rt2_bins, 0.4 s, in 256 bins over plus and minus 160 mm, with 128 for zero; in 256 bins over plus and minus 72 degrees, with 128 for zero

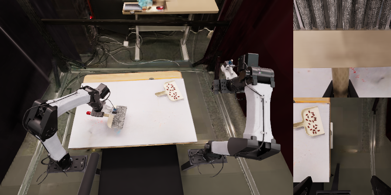R 269 -446 310, 42 0 -91, 0 -100 1, 95. L 279 225 57, -2 3 -100, -98 18 3, 20. Camera -131 -48 920, 52 -2 -85, -5 -100 -1

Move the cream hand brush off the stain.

0 128 128 128 128 128 128 0 180 137 120 127 128 142 255
